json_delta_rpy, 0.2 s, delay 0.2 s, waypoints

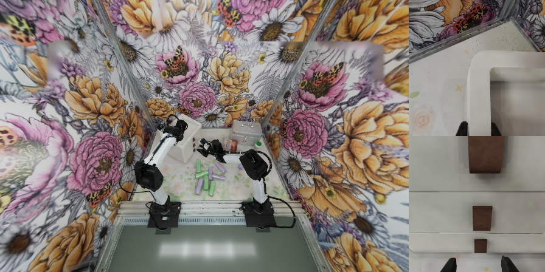R 405 88 121, 46 82 -35, 87 -49 -1, 42. L 388 309 263, 44 59 -68, 86 -50 11, 17. Camera -128 55 901, 65 -1 -76, -1 -100 1

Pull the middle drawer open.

{"right": {"position": {"x": 24.3, "y": 32.1, "z": -12.4}, "rotation": {"roll": -0.2, "pitch": 0.3, "yaw": -0.1}, "grip": 0.44}, "left": {"position": {"x": -0.3, "y": 0.6, "z": -0.1}, "rotation": {"roll": 0.0, "pitch": 0.1, "yaw": -0.1}, "grip": 0.03}}
